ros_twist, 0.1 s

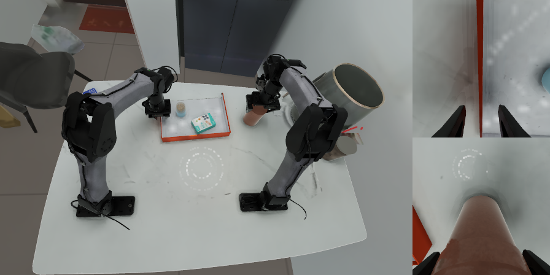R 388 -306 99, -2 0 -100, 1 -100 0, 92. L 372 130 40, -1 1 -100, 11 -99 -1, 41. Camera -7 2 732, 37 -10 -92, -3 -99 10

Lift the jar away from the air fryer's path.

right_twist: {linear: {x: 0.007, y: 0.000, z: 0.000}, angular: {x: 0.00, y: 0.00, z: 0.00}}
right_gripper: {position: 0.092}
left_twist: {linear: {x: 0.000, y: 0.000, z: 0.000}, angular: {x: 0.00, y: 0.00, z: 0.02}}
left_gripper: {position: 0.040}
